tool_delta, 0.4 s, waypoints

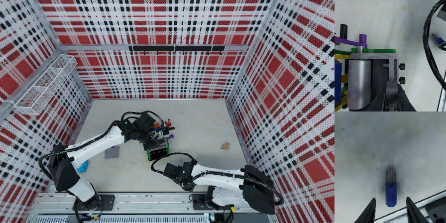R 95 848 214, 7 99 15, 86 2 -51, 44. L -53 710 371, 49 86 13, 25 1 -97, 14. Camera 879, 0 76 65, 100 0 0

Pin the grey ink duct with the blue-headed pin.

R502499515500501499499 L500500500500500500486
